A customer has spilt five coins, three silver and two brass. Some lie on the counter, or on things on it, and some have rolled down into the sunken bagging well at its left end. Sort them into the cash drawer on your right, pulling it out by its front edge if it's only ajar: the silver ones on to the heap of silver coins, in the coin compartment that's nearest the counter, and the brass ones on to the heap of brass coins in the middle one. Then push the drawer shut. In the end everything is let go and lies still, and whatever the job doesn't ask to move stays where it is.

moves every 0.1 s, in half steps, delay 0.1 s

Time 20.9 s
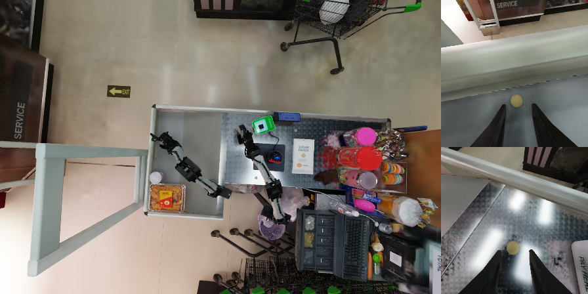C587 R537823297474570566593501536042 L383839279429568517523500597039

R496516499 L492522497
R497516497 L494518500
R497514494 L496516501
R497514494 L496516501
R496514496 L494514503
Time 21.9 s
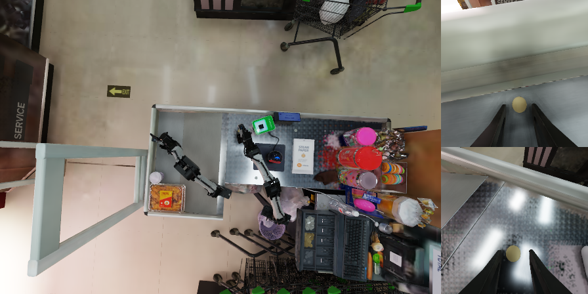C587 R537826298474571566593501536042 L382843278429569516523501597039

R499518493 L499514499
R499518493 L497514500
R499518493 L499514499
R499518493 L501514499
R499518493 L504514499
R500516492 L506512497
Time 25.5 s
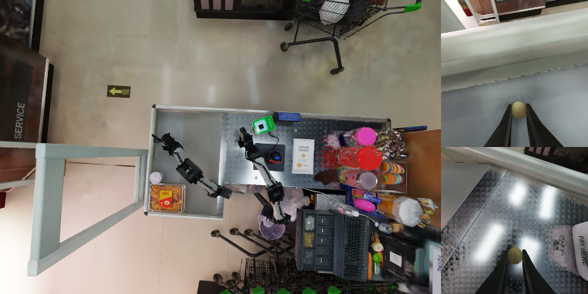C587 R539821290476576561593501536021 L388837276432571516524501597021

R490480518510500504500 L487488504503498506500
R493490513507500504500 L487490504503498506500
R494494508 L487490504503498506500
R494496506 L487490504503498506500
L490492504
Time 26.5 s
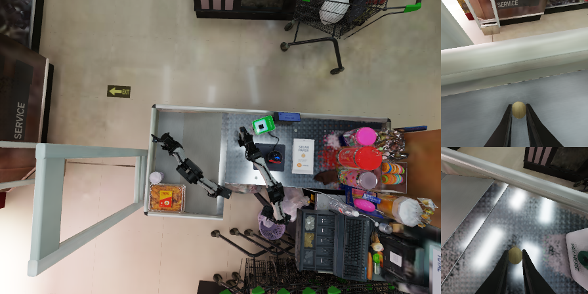C587 R538818292474572565593502535021 L386834277429568517523500597021

L503506497
L501506499
L504506499
L503506497
L501506499
R513488484 L518500493
R523476469 L537492489
R544448436499506499500 L561486476499506499500
R562414418501512499500 L584476473500512497500
R577386410503520500500 L596460475503520500500
R584376411506528500500 L602454481506526500500
R595392403501534499500 L610460481504534499500
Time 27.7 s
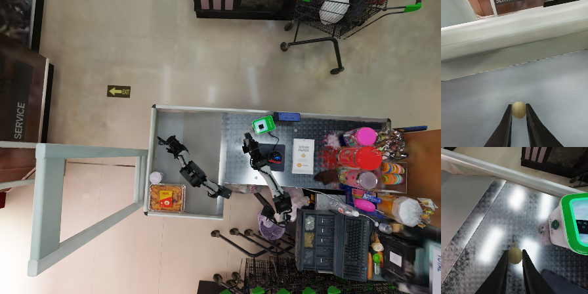C587 R547801277477571567595503530021 L401832270431570519528502596021

R605422390493538496500 L617468482504540496500
R618452380484542493500 L623472482503544494500
R625468376482544493500 L623472482503548494500
R633482370480546491500 L625472483501552493500
R638492366479548493500 L626474482501554493500
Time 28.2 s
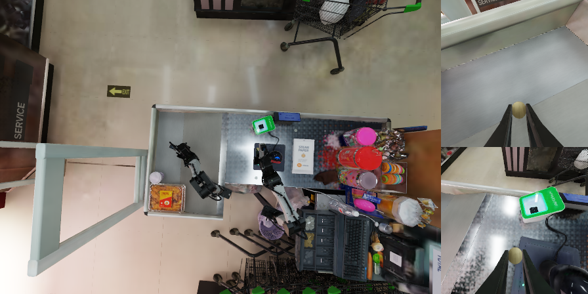C587 R566779258491568572600505507021 L423825264439571534549501587021

R642504365477550491500 L630476478497556492500
R643512363476552493500 L636484475496558490500
R643524360476554493500 L640492468490560487500
R642534356475554494500 L644502458486562486500
R639542353472554494500 L647508452482564484500
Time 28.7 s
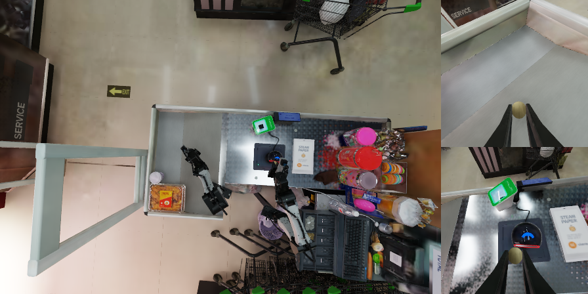C587 R591772236512571570597507476022 L444815261451569553573500568021

R636546353472554494500 L650512450479566484500
R633552351470554496500 L651518445476566484500
R629560346470554498500 L652524440473566484500
R622564342469554500500 L652528434470566484500
R614566342469554503500 L650530430469566486500
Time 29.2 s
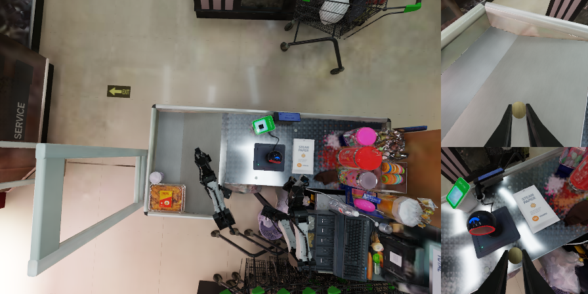C587 R618773211533574558582508443022 L468807257473571565593502537021

R604568341467550507500 L649532426468564487500
R595572340467548510500 L644530424468564487500
R574574347469538514500 L637528423468560490500
R556574357469530517500 L630522424470558493500
R539572371472522520500 L625512430475554494500
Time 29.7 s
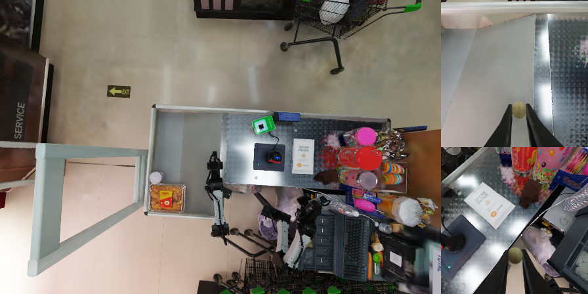C587 R642778182552578535550506414021 L496808248501578563600502496021

R530570383476516521500 L612504434477546497500
R522570391479512524500 L599504438479538499500
R516568397482508524500 L586506439480532500500
R512566401486506525500 L579510441482528501500
R510566402489506525500 L577512444484526504500
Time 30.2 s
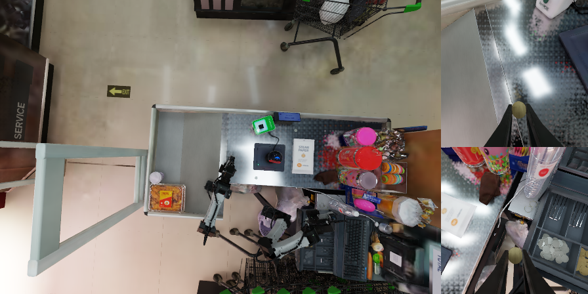C587 R654784156554583515524501403021 L520806238522582553592500462021

R510564400493506524500 L578520442484524504500
R512566395497506525500 L577526444486522506500
R510560385500506523500 L577530446489520506500
R509552378501506518500 L581530454492520503500
R496540383501502513500 L574530463494514500500
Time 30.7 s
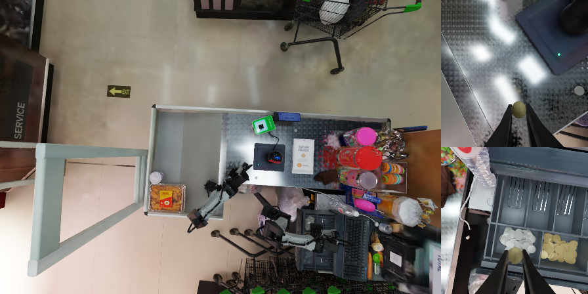C587 R657793128543590500501500400021 L538812226529587539580501440021

R490524385503500508500 L568530472499510496500
R488522411501494501500 L554528478500504494500
R489534435503488503500 L542528483500502494500
R490548470504484501500 L528534486
R494554491507482501500 L517538486
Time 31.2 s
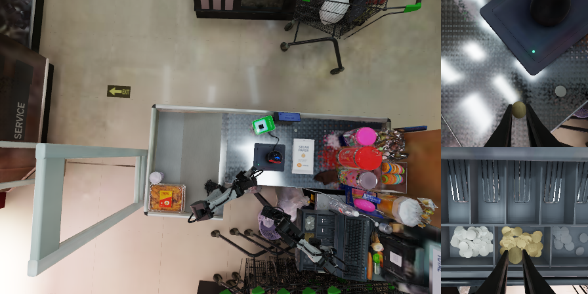C587 R655797105540591495492498400022 L550817221532587537575500434021

R496558507508486503500 L507542484
R493564516510488504500 L501544484
R491554523511490506500 L493536487
R491540523513492504500 L490528490
R491532523513492504514 L487522493497498503514
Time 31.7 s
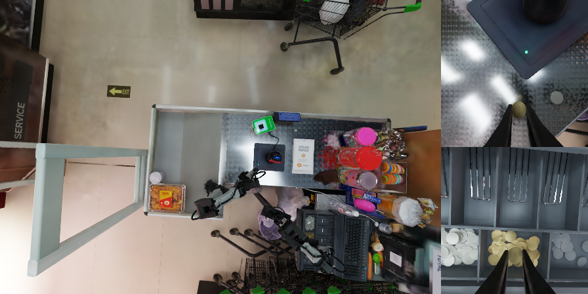C587 R656802103542591494496495400022 L553820220534587537576498435021

R489532525514492506513 L483524491497498506514
R487532527514494506508 L482524490497500506508
R484532527513494507500 L479524490497500508500
R486526525513494507500 L483520491496500507500
R490516516508496506500 L490510496
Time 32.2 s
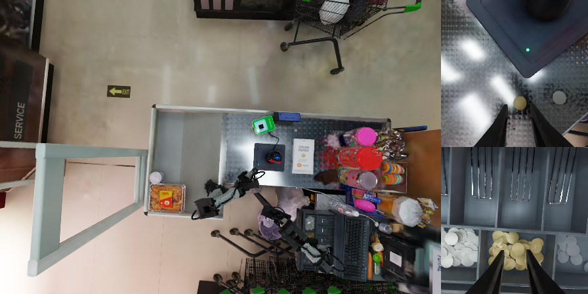C587 R656805105541591498498499400034 L552822219533587537576499435034

R491508511506498503500 L493508496
R493506510 L493506496
R491504508 L494506497
R494500506 L497504497
R496500504 L497502497
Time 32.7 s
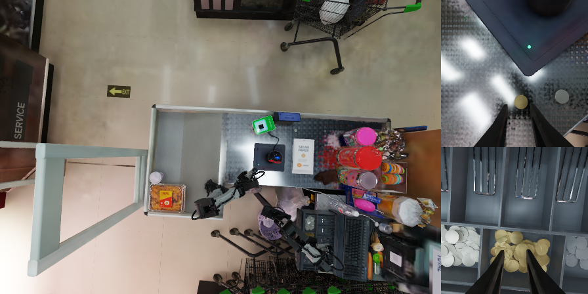C587 R655806105540591500499500400034 L552823219532587537576499435034

R497500503
hold
hold
hold
R499476507 L486482506499498501500
R496452516 L472464514
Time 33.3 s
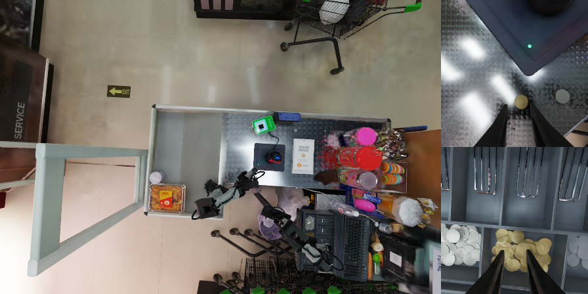C587 R654806106539592501499501400034 L551823219531588536576500436034

R500438537499498499500 L452442528497490503500
R508428551496496496500 L439428541496486501500
R511444591497492494500 L418428551493480504500
R508460619500492497500 L398436553487476507500
R501476632500492497500 L382446549483472511500
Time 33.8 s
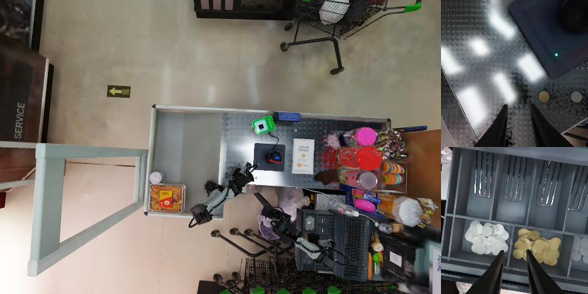C587 R656796122543590505510501401034 L535813230522589540588499452034

R490492631500496500500 L382446543482472510500
R481504617501502501500 L383448538482474507506
R486504605499504499500 L384450536482472504506
R490504595499508496500 L383456538482470501500
R497502596499506493500 L380458541483468500500
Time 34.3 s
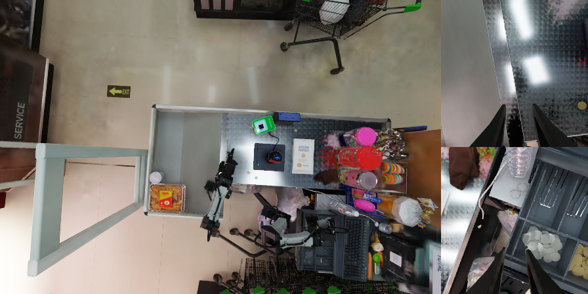C587 R652796153540590516530503405034 L507805241504594534599501486040

R505500605499506487500 L377458543486468497500
R514498616501504482500 L375456548489470497500
R521502634504500479505 L381452548493474496500
R526506646507498476505 L385450546496478496500
R532502660511496472500 L405454538499486496500
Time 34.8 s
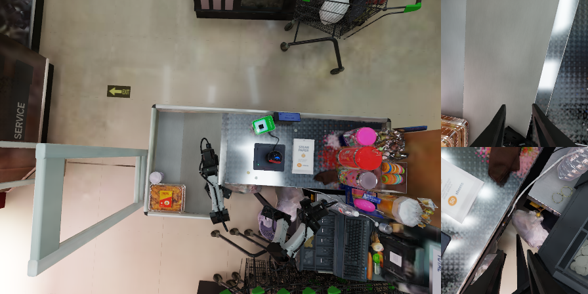C587 R645801179535592519546501411038 L478799251494597524598501518040

R535496671517492472500 L422456532499492496500
R539484684523490469500 L449472522
R540478700528486469500 L463482520500506494500
R536480707530482470500 L483490511501508496500
R532484705530480473500 L494488508501508496500
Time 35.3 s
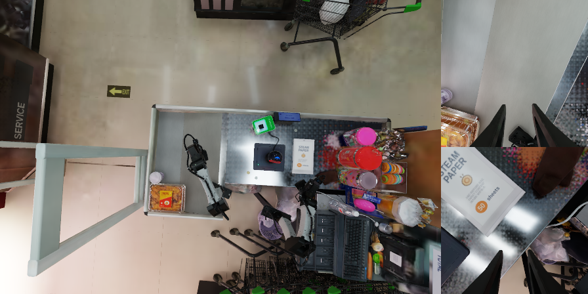C587 R644809209536590526561498421038 L465796255493597522597501524040

R528488707528478475500 L503486508503508497500
R522490707528476475500 L503484508504508496500
R518492708527474476505 L503486508504506496500
R514492707527474479505 L503486508504506496500
R508492707524474482500 L501488507
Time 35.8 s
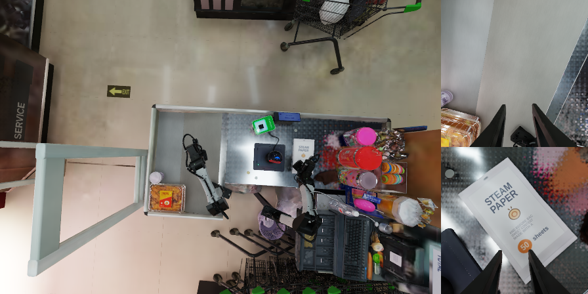C587 R645814244535585539574500433042 L465795256494597523598500522040

R501494705524474485500 L500494503
R492498699520476486500
R487500688518478487500
R490506657513484490500
R493516623507490493500
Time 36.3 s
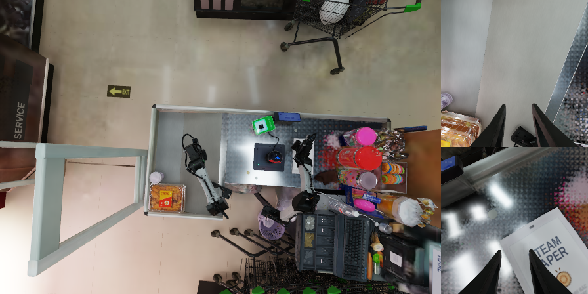C587 R643816281532579553584503445042 L465794256496597524598499520040

R498522583503496494500
R503526559
R500522534
R499512524
R497506517
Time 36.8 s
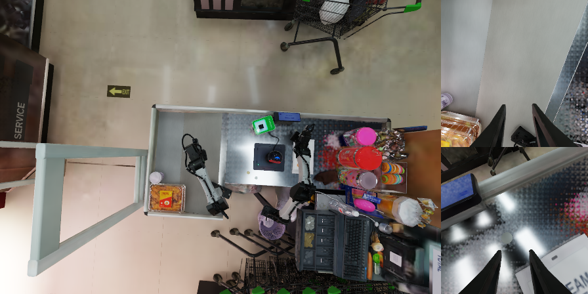C587 R644819290531579553584502447042 L465794256496597524598499520040

R497502520503500494500
R499502521503500494500
R497502523504500496500
R500504517503500494500
R503504508
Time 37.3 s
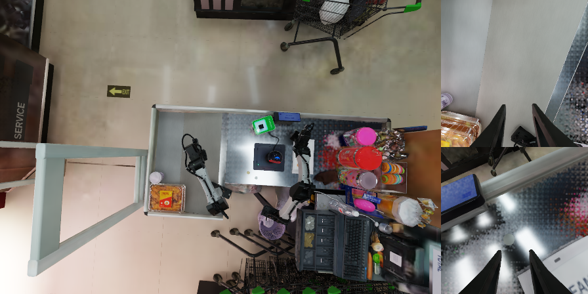C587 R643820292531579553585502447042 L465794256496597524598499520040

R506500506
R508494506
R507490507
R504492507
R503494506
